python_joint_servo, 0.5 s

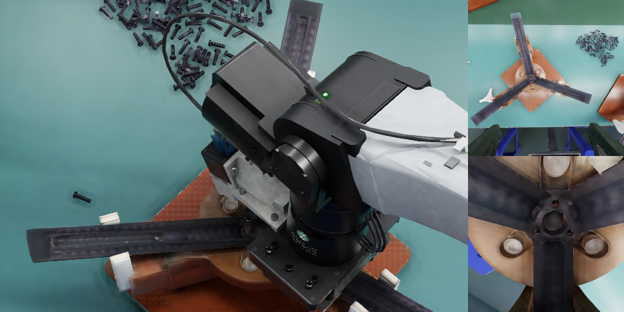R joints 53 103 77 -65 0 -3, 194 -54 85, -1 -1 -100, 83 -56 0, 32. L joints 13 77 99 -85 7 10, 272 350 316, 48 -2 -88, 0 -100 2, 92. Camera -95 -25 836, 45 6 -89, 16 -99 1
right.servo_j([0.923, 1.800, 1.345, -1.137, -0.004, -0.053])
right.gripper.move(0.032)
left.servo_j([0.221, 1.339, 1.733, -1.480, 0.122, 0.181])
left.gripper.move(0.092)

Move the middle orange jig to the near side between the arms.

right.servo_j([0.930, 1.796, 1.323, -1.116, -0.003, -0.049])
right.gripper.move(0.000)
